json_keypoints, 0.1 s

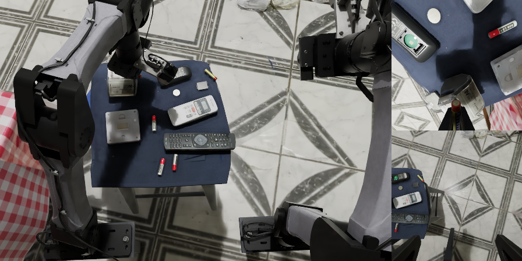R 277 -269 310, 50 1 -86, 4 -100 1, 92. L 393 118 92, 3 6 -100, -91 42 0, 9. Camera -43 -28 814, 36 0 -93, -4 -100 -1
{"right": {"points": [217.0, -270.0, 413.7, 275.0, -212.6, 309.5, 279.3, -324.5, 310.4]}, "left": {"points": [390.1, 110.5, 211.8, 380.2, 124.3, 92.1, 406.7, 112.1, 92.1]}}

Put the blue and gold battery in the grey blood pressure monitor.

{"left": {"points": [399.3, 125.6, 219.5, 387.4, 136.2, 100.2, 406.9, 131.6, 99.5]}}
